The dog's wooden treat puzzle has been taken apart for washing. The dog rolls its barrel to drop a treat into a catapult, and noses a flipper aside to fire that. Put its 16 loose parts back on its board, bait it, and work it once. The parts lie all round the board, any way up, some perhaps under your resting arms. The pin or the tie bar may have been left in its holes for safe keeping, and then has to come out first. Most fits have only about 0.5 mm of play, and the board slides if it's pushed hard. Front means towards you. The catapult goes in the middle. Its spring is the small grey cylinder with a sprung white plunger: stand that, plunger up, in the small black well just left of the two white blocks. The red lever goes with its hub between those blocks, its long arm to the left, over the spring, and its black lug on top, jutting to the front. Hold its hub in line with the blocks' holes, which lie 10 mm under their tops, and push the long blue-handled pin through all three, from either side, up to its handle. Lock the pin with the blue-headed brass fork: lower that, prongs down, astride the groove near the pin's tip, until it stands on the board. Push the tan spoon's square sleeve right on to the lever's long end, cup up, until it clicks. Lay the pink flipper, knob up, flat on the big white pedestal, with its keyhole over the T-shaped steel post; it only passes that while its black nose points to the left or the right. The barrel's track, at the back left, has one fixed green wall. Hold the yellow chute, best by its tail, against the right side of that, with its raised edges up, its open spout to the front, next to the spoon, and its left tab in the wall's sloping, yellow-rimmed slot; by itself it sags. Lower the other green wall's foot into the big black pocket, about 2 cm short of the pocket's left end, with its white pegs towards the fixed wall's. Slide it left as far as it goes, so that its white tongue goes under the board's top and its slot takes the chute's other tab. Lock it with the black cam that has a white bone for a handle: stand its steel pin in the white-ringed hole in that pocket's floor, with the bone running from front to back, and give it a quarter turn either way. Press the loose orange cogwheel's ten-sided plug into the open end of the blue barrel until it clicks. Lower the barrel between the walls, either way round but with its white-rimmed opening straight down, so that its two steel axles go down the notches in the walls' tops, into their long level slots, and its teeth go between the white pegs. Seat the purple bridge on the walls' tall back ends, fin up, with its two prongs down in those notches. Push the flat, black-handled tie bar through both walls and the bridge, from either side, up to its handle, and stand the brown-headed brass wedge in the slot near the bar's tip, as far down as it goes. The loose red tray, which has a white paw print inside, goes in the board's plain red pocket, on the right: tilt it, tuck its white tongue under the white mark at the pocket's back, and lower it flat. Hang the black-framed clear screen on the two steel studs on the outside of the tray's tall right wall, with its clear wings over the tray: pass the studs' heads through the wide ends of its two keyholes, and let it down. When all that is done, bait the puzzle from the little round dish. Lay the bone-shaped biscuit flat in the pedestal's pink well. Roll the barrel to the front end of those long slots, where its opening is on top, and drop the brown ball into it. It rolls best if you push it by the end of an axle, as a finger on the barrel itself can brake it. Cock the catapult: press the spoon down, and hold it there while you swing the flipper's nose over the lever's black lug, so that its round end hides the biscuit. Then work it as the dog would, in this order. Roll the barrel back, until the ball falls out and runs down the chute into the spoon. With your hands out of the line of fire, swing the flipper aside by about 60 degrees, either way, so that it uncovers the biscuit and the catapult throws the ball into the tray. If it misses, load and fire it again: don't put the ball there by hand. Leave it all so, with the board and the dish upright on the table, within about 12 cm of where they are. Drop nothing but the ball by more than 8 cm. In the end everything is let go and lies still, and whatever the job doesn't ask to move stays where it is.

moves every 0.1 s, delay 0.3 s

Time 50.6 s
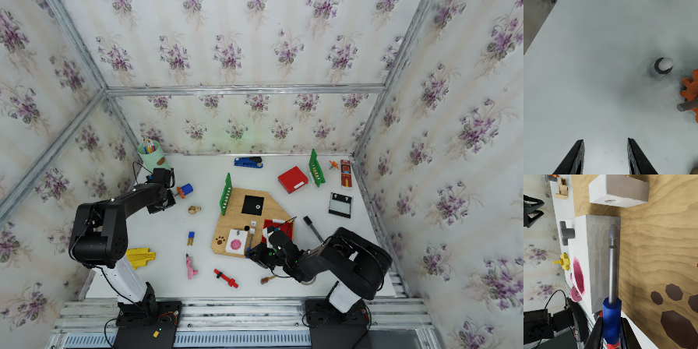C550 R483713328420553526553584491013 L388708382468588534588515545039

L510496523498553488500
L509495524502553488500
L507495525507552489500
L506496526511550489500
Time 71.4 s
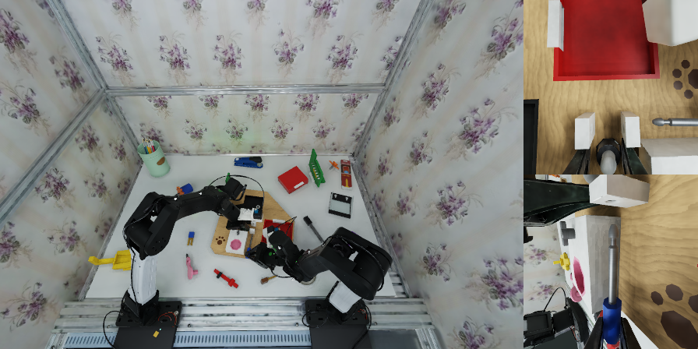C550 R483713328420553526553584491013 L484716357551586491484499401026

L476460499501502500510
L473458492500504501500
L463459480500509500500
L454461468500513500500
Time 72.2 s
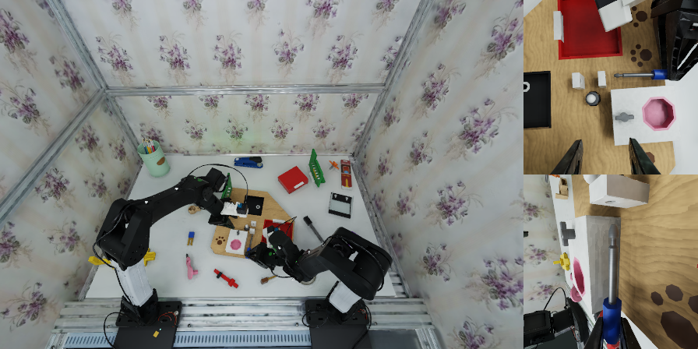C550 R483713328420553526553584491013 L466698351551585488476500403041

L473523429499523491500
L485530440500519491500
L502533461502513492500
L513534479504508494500
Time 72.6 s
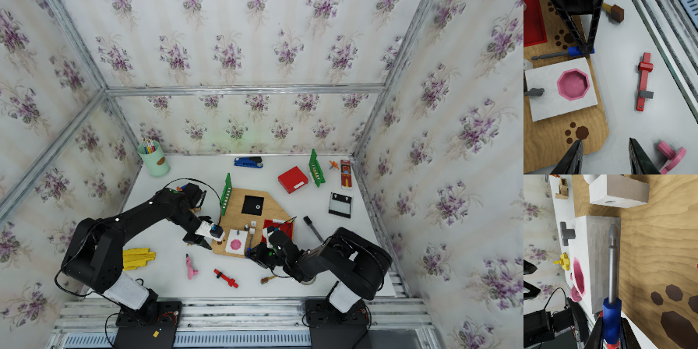C550 R483713328420553526553584491013 L450701326551581471456496410041

L516521497506505495500
L512510506506502496500
L507503509504499498500
L504502505
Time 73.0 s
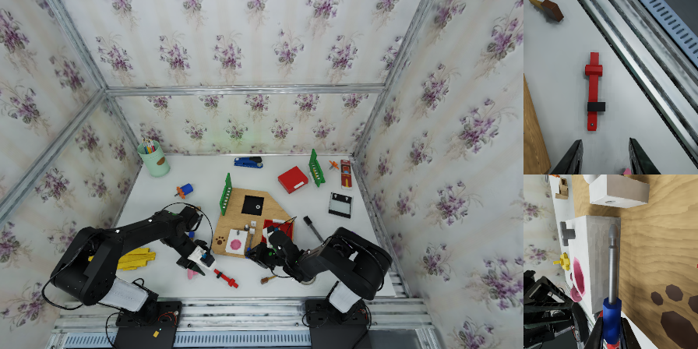C550 R483713328420553526553584491013 L450712312551578464445497416041

L502501503
L501501502
hold
hold
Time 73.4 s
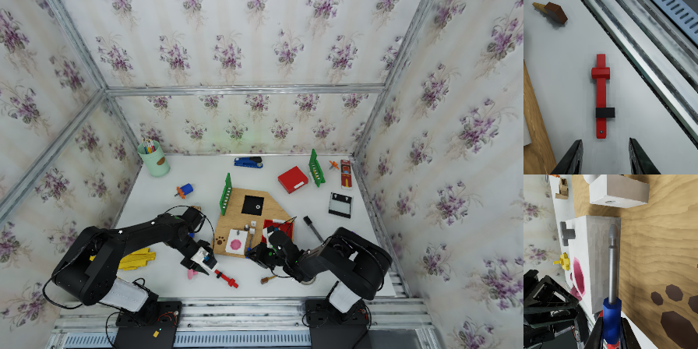C550 R483713328420553526553584491013 L452712315553578467446502416041

L505508497499500500500
L509513495
L512517493498501500500
L512516495
L509510500
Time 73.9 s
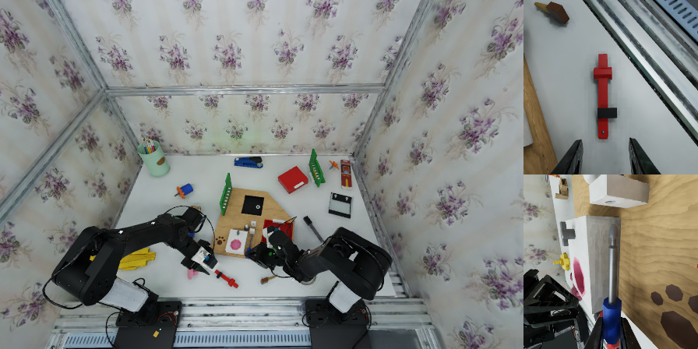C550 R483713328420553526553584491013 L453713314553578467445502416041

L508508500
L507507500
L507509498
L506510498
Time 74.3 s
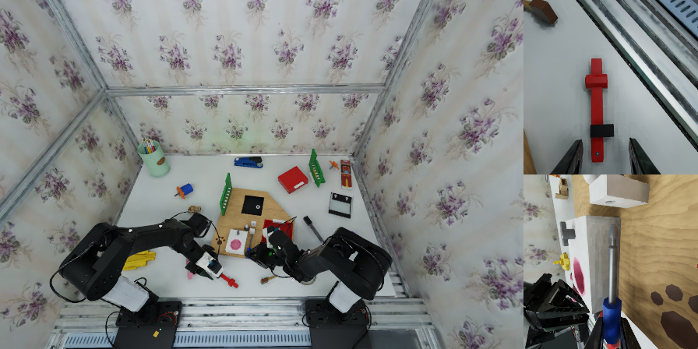C550 R483713328420553526553584491013 L455717312553578466444501417041

L506510498
L505507499
L504505500
L504504501
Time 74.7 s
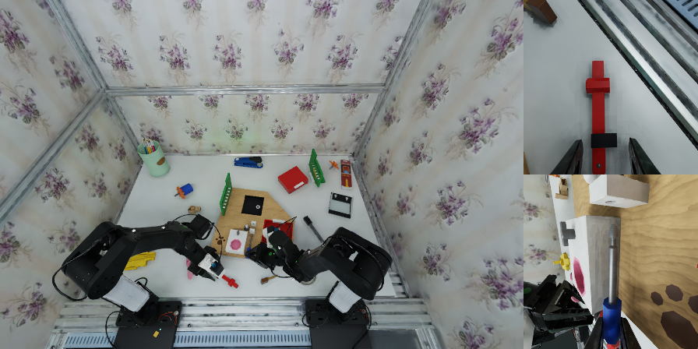C550 R483713328420553526553584491013 L457719311553578466445501417041

L502504500
L501504499
L501503499
L501503499
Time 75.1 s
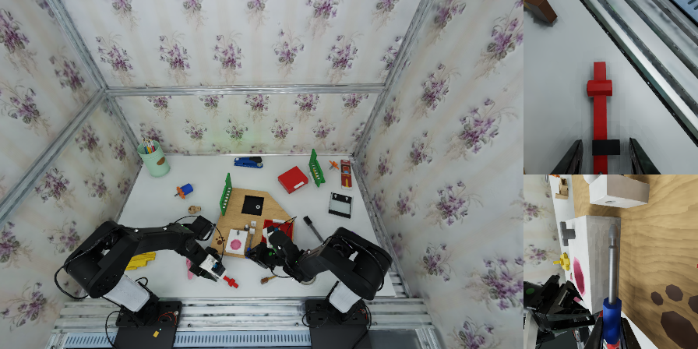C550 R483713328420553526553584491013 L458720311553578467445502417041

L501503499
L501503499
L500502499
L500502499
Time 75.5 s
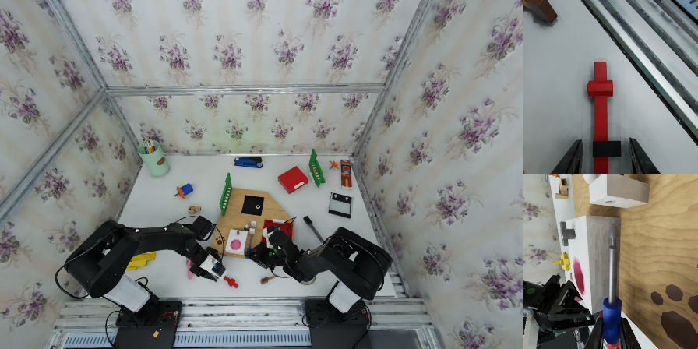C550 R483713328420553526553584491013 L458720311553578467445502416041

L500502499
L500502499
L500502499
L500502499
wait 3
L501500500500500500460
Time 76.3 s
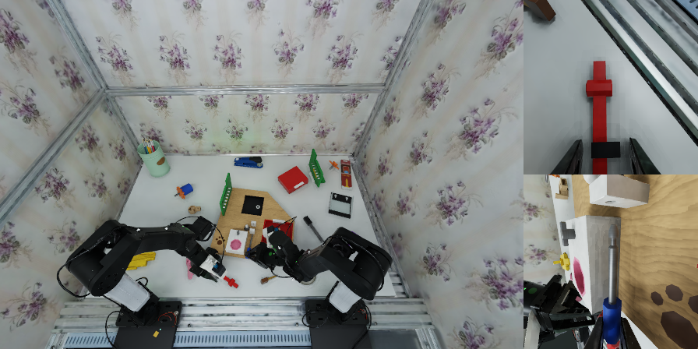C550 R483713328420553526553584491013 L458721311553578466445501416041

L501500500500500500460
L501500500500500500479
L501500500500500500478
L500500500500500500478
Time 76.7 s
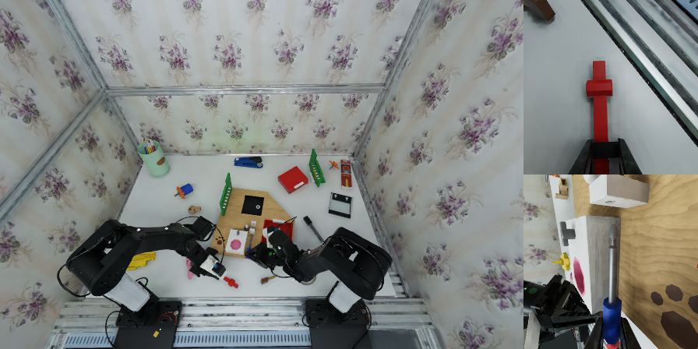C550 R483713328420553526553584491013 L458721311553578466445501416022

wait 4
L500489501
L500478501
L504460510501499502490
L508445521503497505490
L513442536503494511490
L512448543502490518490
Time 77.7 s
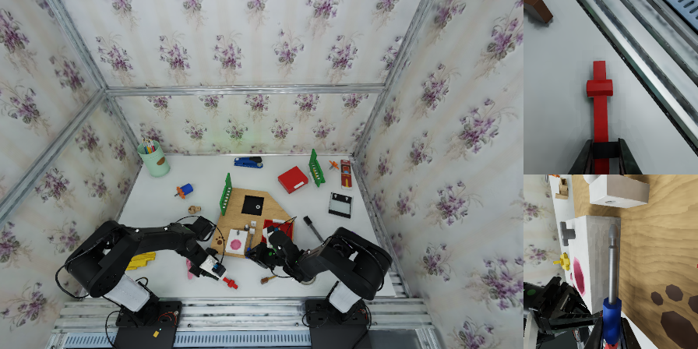C550 R483713328420553526553584491013 L458717311552578465445500416022

L510461545501487522490
L506471545500485525490
L505479546501483526490
L507479551503481527490
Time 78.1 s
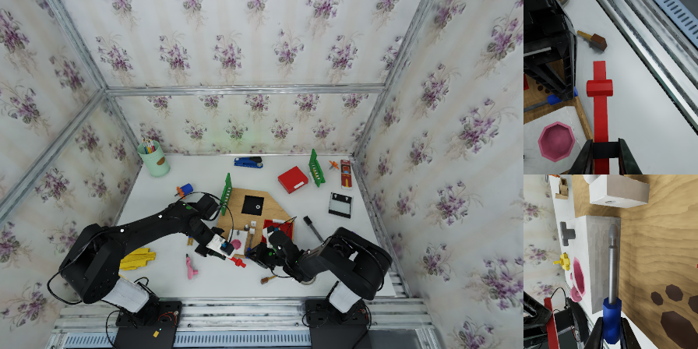C550 R483713328420553526553584491013 L467698327550583475451503413022

L509486554506479526490
L510492556508477526490
L504508545508480522490
L500519536508483519490
